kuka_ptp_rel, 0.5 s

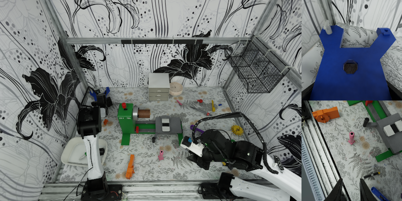R joints 55 47 56 -65 -5 -7, 109 -124 214, 26 50 -83, 89 -45 1, 30. L joints 8 139 85 22 -13 -9, 602 432 13, 79 35 -50, 40 -92 -1, 90. Camera -125 60 884, 64 -1 -77, -1 -100 0

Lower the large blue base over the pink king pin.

R: GRIP(29.5)
L: PTP_REL {A1 0.05, A2 -1.56, A3 0.67, A4 -2.92, A5 0.17, A6 0.09}
L: GRIP(75.1)
